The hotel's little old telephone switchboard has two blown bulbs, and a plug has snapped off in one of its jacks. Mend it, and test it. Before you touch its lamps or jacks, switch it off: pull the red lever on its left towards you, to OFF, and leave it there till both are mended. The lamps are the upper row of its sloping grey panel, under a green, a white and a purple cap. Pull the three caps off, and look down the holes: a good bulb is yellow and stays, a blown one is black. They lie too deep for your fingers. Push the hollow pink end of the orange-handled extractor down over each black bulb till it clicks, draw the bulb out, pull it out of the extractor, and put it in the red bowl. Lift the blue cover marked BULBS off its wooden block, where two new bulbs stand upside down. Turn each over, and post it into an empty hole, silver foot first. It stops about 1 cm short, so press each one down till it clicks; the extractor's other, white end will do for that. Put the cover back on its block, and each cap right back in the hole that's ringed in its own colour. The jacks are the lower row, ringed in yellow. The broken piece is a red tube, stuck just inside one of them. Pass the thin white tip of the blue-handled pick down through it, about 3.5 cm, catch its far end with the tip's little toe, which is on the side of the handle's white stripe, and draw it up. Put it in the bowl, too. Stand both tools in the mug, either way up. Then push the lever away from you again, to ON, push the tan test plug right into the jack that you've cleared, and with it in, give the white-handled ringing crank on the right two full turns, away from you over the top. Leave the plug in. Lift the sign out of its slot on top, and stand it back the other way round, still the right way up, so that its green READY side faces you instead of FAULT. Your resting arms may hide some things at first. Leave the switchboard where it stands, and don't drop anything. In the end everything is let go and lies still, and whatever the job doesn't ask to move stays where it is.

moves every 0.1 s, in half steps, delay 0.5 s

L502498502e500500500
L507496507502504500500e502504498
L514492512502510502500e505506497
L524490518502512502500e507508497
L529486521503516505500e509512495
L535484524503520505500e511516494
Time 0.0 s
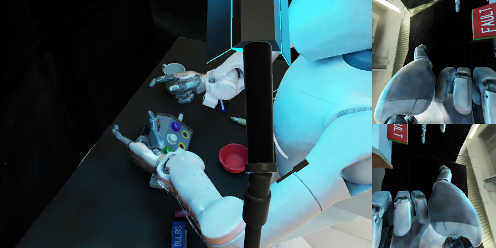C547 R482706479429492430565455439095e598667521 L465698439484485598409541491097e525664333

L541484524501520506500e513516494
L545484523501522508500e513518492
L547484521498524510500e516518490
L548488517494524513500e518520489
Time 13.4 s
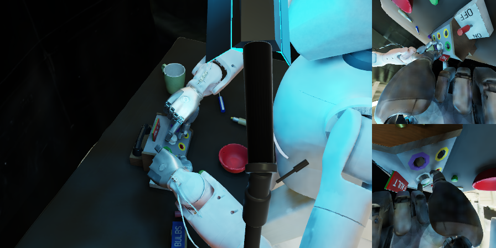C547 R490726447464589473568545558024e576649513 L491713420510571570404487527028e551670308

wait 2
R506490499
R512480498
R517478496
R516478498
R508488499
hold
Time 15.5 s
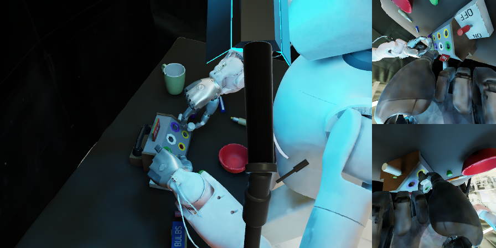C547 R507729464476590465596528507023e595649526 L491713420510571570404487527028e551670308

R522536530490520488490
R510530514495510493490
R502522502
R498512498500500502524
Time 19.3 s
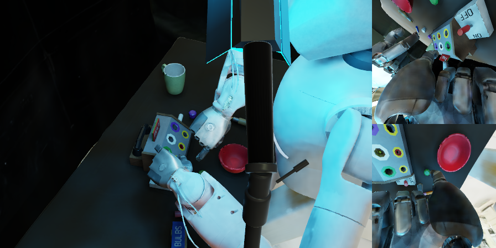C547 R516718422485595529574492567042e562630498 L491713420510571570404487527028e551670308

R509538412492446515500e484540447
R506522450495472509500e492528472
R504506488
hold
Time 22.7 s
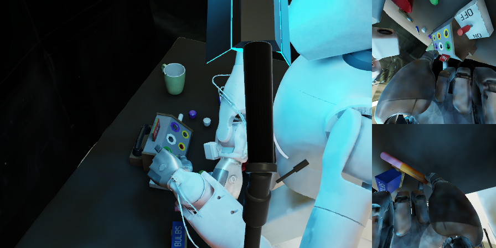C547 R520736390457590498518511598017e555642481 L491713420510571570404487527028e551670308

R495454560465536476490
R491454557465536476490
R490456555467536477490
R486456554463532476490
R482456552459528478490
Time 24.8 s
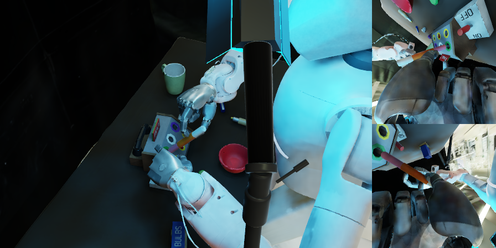C547 R505705430488559420591539515017e586655519 L491713420510571570404487527028e551670308

R490512500
R488516502
R483518504
R483520504
R484522502
R486518502
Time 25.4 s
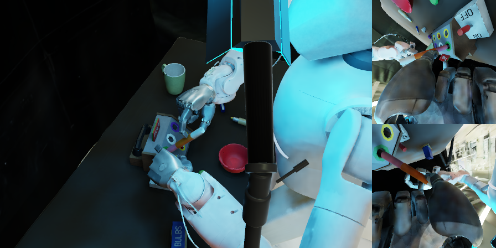C547 R503707431486560421590540515017e585656518 L491713420510571570404487527028e551670308

R488514502
R488514502 L456492493494496513500
R490514500 L413486485488494526500
R494508501 L403482485488494528500
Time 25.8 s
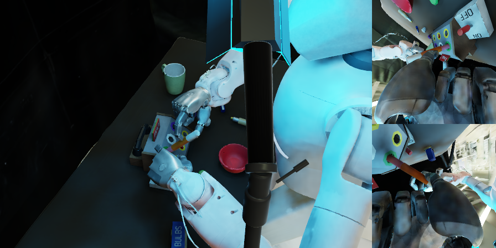C547 R499711431486560421590540514017e583658516 L491713420510571570404487527028e551670309

L405482486488494526500
R506492499 L423484490486494528500
R515484496 L440486495486494528500
R519478497 L468488499489500519500
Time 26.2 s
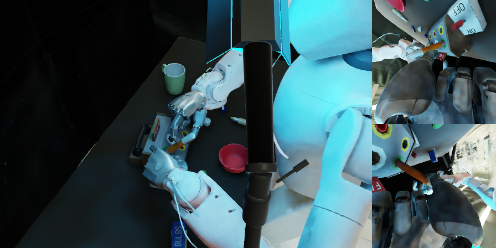C547 R497714432486560421590540514017e581660514 L482711418501575566406479525028e549671310

R519476497 L491490505490508511500
R523470497 L521496511490516498500
R529466496 L544498517492522489500
R531464497 L569500523492524487500
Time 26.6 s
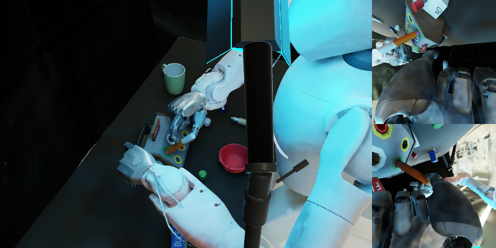C547 R498713431486560421590540514017e582659515 L465708416481580557411461524028e545671314

R531462495 L587502525490524486500
R536458501497502493490 L593504526490524484500
R543456509490502486490 L595502529492524485500
R549462526476508470490 L595504529492524487500
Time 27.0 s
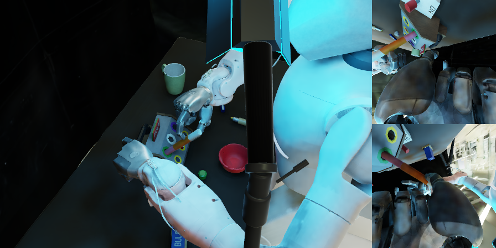C547 R503706430486560421590541514017e585656519 L469707418488583554414464537028e543670315

R553468540466512456490 L595504527492524487500
R554472545464512454490 L595502529492524487500
R554470543463510454490 L593502528492524487500
R531484525480506475490 L569514527493516491500
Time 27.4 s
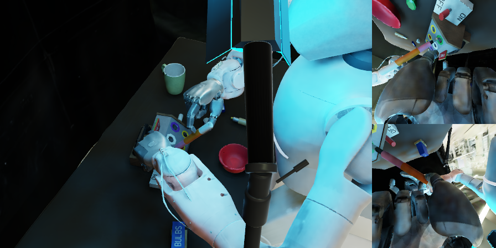C547 R512697430489557419592536512017e593651524 L489708424507587548420476555028e543668313

R505498507 L547528523497510493500
L524516514
L504504503
hold
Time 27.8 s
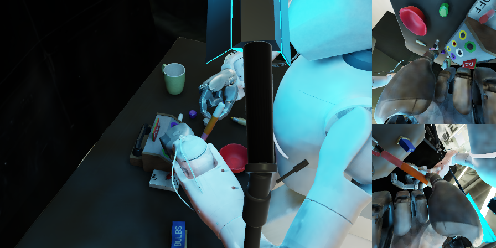C547 R524690439498534406600502499017e605649529 L511709430524588540429488570028e543669314

hold
hold
L509512507500500498500
L518526513501498494500
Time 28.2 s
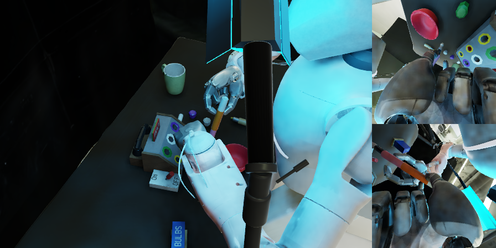C547 R525690439498533406600500498017e609649530 L517712433529588537432491573028e543672317

L518528515
L514524512
L511522510
L509522509
L505510507500500498473
L502502502500500498473
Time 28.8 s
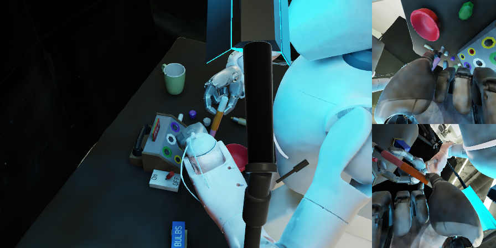C547 R525690439498533406600500498017e609649530 L519716435531587538432493572028e543674318

L500500500500500500494
L500500500500500500494
L500500500500500500494
hold
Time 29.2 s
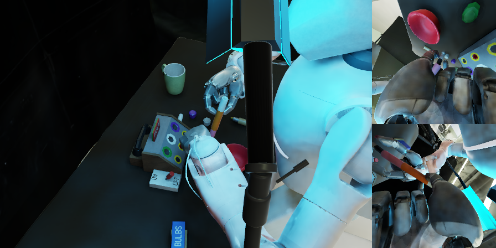C547 R525690439498533406600501498017e609649530 L521720437531587538431493572008e544676319

hold
L494502497
L489506494
L489514494
L489522494
L491526495
L492528497
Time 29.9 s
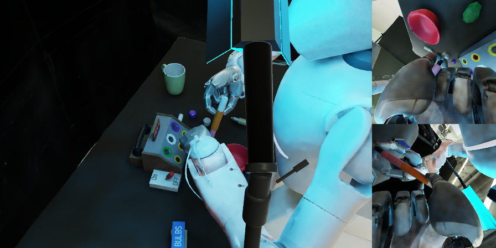C547 R525690439498533406600501498017e609649530 L521720437532587538432493573008e544676320

L498516498
hold
hold
hold
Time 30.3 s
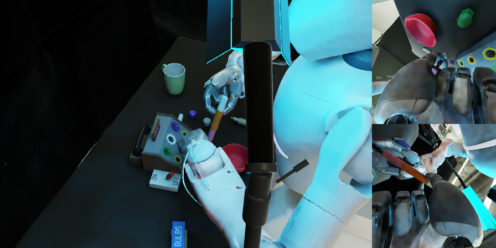C547 R525690439498534406600501498017e609649530 L519724436531587538431493572008e544676320

hold
hold
R527508508500494484490 L538492500482502497494
R556516517501490470490 L577484500466504497494
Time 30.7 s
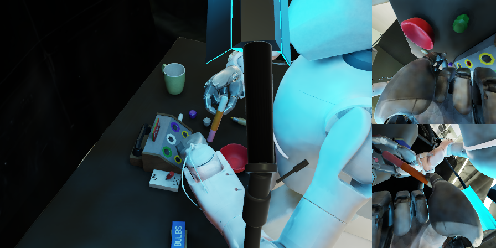C547 R525690439498534406600501498017e610648531 L518726436531587538431493572008e544677321

R559516521501490466490 L583496498464504495494
R559516521501488464490 L581512496463504490494
R556516521501488464490 L567526496469504489494
R552516520501490466490 L551536498475504490494
R539514520499490465490 L529538498487502494494
R530512519499488464490 L508534501
R516512515504496484490 L502534500
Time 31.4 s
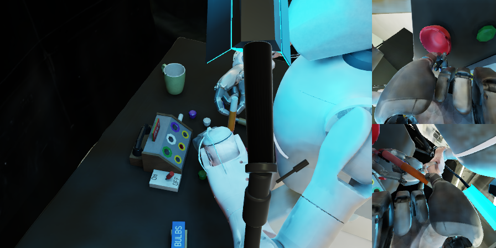C547 R538694443515532407597475507017e617645532 L536727435537592511434517573008e543680324

R504512513505504507490 L502534500
R492510513505510523490 L500518500500500500520
R482508511505514533490 L500504500500500500520
R470508512507514533490 L500500502500500500513
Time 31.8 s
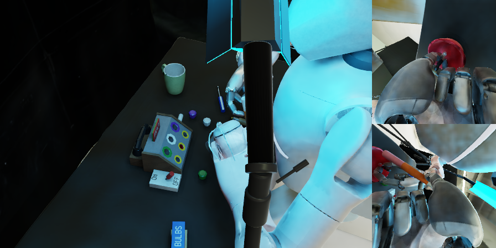C547 R548697447532526409585449515017e621643532 L542735434541591501436528571008e544684329

R458506510507514533490
R454504507507514535490 L496466499
R454506507507514535490 L492430497
R454506509505514535490 L459440488514488504500
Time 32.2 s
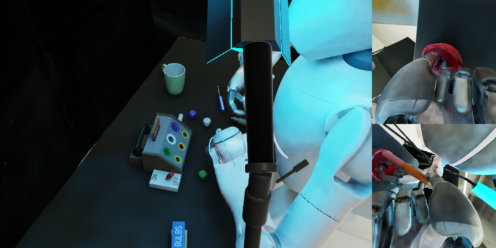C547 R546699450521534408593463507017e623643533 L543739434541591501436528571021e544684329

R454506507505514533490 L428460479525476506500
R454506507507514533490 L415470471528470504500
R454504509507512535490 L411474470530470505500
R452504509507512535490 L410476468529470506500
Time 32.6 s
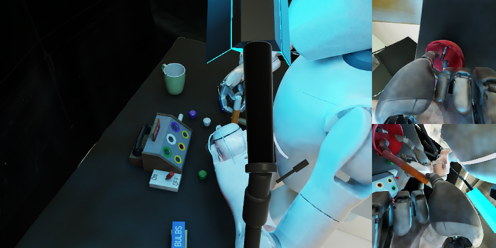C547 R536700452500542409599489495017e621645532 L542731434541591501436528571022e545682326

R452506507505514535490 L407474470529470506500
R454506507505514533490 L407474470532470505500
R454506507507514533490 L409474470532470505500
R461514506505508523490 L409476472530470505500
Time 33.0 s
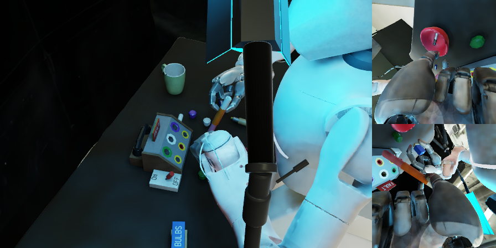C547 R525701454479543412597517485017e616649531 L524723430534589530421510560022e547676317

R469524503500502510490e487542482 L409476472530470505500
R482514501e500532490 L452486485518484503500
R498506500 L492498497
hold
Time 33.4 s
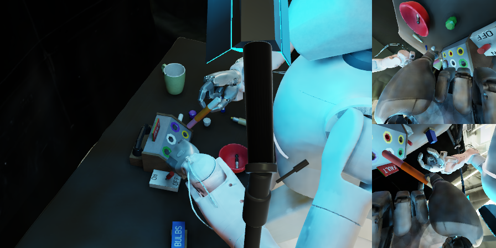C547 R515702457458539418587543476017e610655529 L503716423519579558409493540022e551671310

hold
hold
R496504501
R491508503
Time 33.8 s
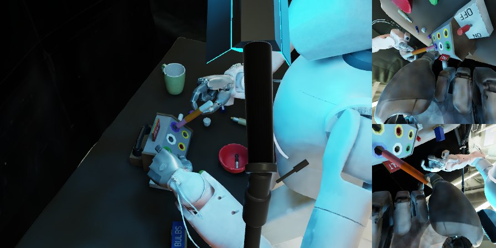C547 R511705457456537418585547475017e607661526 L491713420510571570405487527022e552671309

R492508501
R492508501502500502490
R488514502e504528488
R484518502e504534486
R484524502
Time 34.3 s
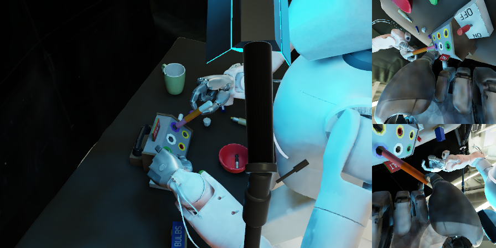C547 R510706457456537419585547475017e607662526 L491713420510571570405487527022e552671309

R481522503
R486518502
R488514500
R488514502e504524486 L530494517489518504500
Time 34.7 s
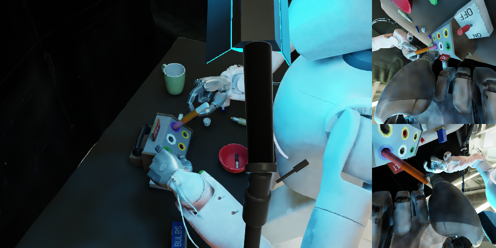C547 R507709458455537419584548476017e606665524 L491713420510571570405487527022e552671309

R488514502e506526487 L558490531478536509500
R496510501 L564486534478542511505
L564486534478542509505
R507492497 L564486534478540509500
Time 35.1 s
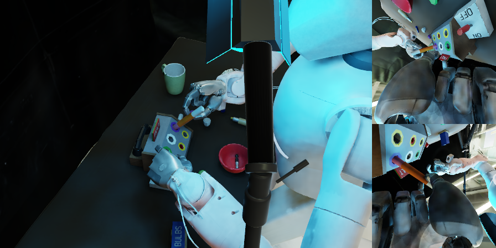C547 R504713459455538419584548476017e604669521 L491713420510571570405487527022e552671309

R513484496 L564486534478540511500
R517478496e527496510 L544504527487526506500
R519476497e531496511 L527520522495512503500
R525472498 L515514510
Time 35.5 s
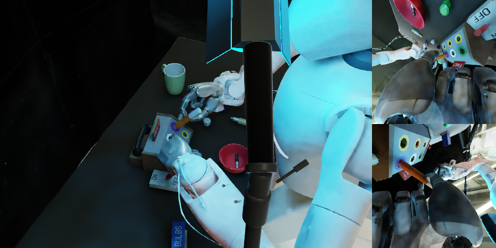C547 R503715459455537419584548476017e605672520 L506711427523582552418488556026e548670311

R529466494 L504502503
R531464495
R531462497
R534458489497498493490
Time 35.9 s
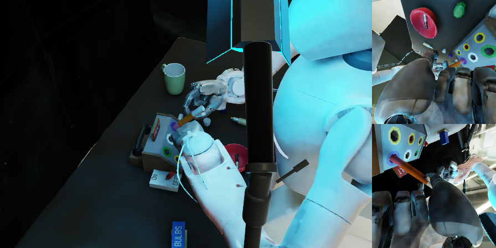C547 R506710458455537419584548476016e608670522 L516712433528588537432491573026e543672316

R536456479496494487490
R534462461490482470490
R531468444485472455490
R529466440483470453490
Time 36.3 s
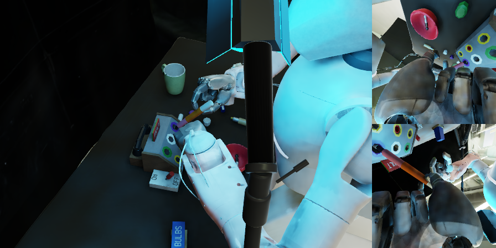C547 R513702456455537419584548476016e614665526 L517712433528588537432491573026e543673317

R531466440483470453490
R517480466492482474490
R501494494
hold
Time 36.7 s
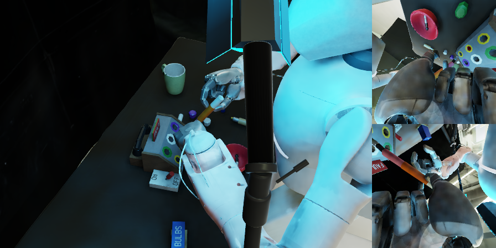C547 R521694447476538411595526485016e617660528 L517712433528589537432491573026e543673317

hold
hold
hold
hold
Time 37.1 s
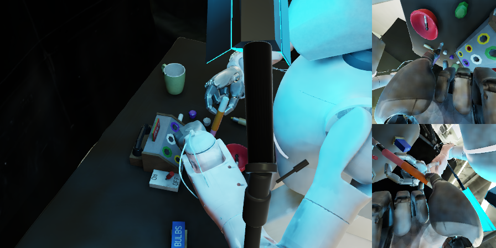C547 R525690440496535406600505498016e615658529 L517712433528589537432491573026e543673317

L507514507501500496500
L516528513499500494500
L518528515
L514524512
L511522510
L507520509
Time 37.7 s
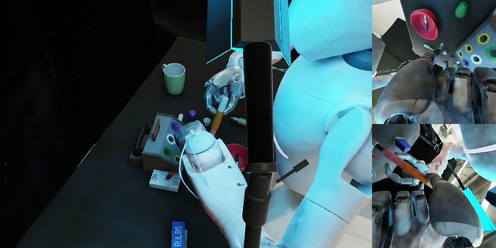C547 R525690440496535406600505498016e615658529 L517713434529588537432492573026e543673317

L503510507502498498472
L502502502502498498472
L500500500500500500494
L500500500500500500494
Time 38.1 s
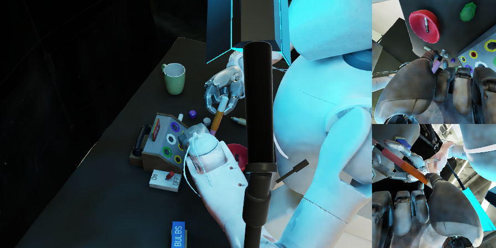C547 R525690440496535406600505498016e615658529 L520719436530588536432493573026e544676319

L500500500500500500494
hold
hold
L494502497
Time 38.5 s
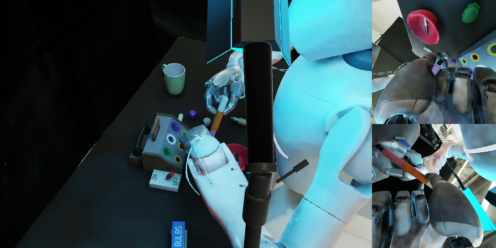C547 R525690440496535406600505498016e615658529 L521720437530588537432493573008e544677320

L489506494
L489514494
L489520494
L491526495
L492528497
L498516498
hold
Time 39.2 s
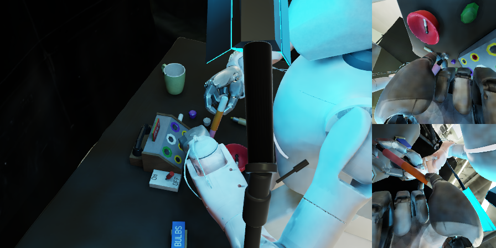C547 R524690440496535406600505497016e615658529 L520722436531588537432493573008e544677320

hold
hold
hold
hold
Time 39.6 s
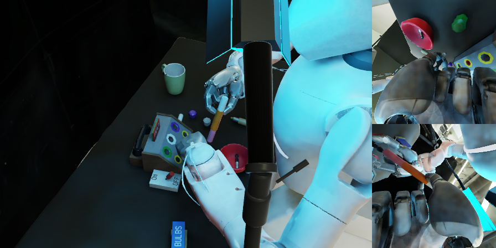C547 R525690440496535406600505497016e615658529 L518726435530588537432493573008e545678320

R480500537503514494490
R460498577508526489490
R454496588510530489490 L541494510485514508494
R454498588508530489490 L584488521469526516494
R454498588508528489490 L591498514475522516494
R454496588508528489490 L591512502486518512494
R454496588508530489490 L567524496491512507494
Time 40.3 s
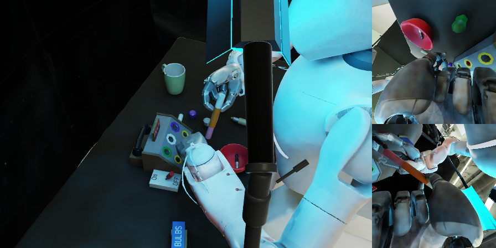C547 R520690448488538408599501488016e617656530 L518726435530588537432493573008e544678321

R455498586508530489490 L543532494493506505494
R455496586508528489490 L521536497
R454496588508528489490 L504536501
R454496588508528489490 L500520500500500500519
